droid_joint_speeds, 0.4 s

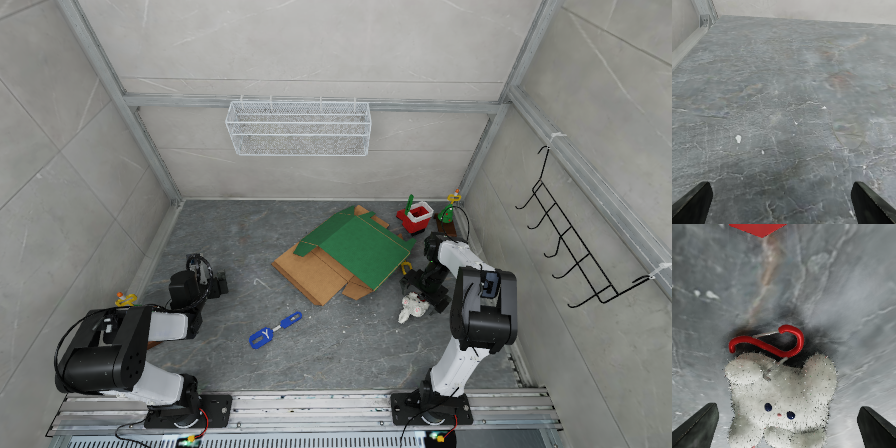R joints -7 102 67 -64 -7 38, 274 -317 40, -14 14 -98, -71 -70 0, 93. L joints 4 87 18 41 -3 -1, 361 339 56, 88 11 -47, 13 -99 0, 94. Camera -124 -42 876, 65 -2 -76, -1 -100 2

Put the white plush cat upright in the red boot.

[0.00, 0.03, -0.04, 0.07, 0.00, 0.00, 0.07, 0.00, 0.00, 0.00, 0.00, 0.00, 0.00, 0.00]
